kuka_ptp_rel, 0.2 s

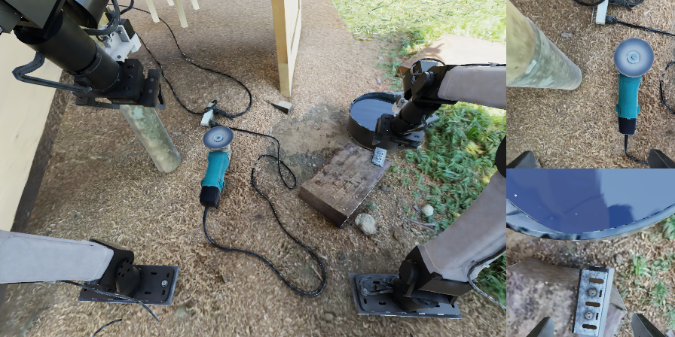R joints -7 102 76 -47 4 10, 387 -366 114, 26 -9 -96, -32 -95 0, 63. L joints -16 76 98 -84 -7 -13, 274 255 334, 47 0 -88, -2 -100 -1, 92. Camera -78 4 586, 61 4 -79, 4 -100 -2

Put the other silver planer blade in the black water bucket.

R: PTP_REL {A1 0.46, A2 -1.18, A3 -1.56, A4 0.12, A5 0.69, A6 1.63}
R: GRIP(63.8)
